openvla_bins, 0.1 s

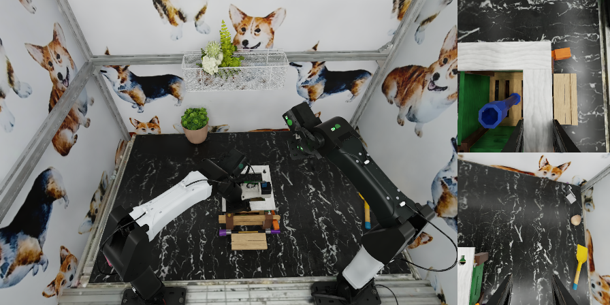R 242 -15 763, 20 5 98, 96 -20 -18, 42. L 62 173 782, 50 52 69, 2 79 -61, 29. Camera 891, -1 -64 -76

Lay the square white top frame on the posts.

128 128 128 128 128 128 113 128 128 128 128 128 128 0
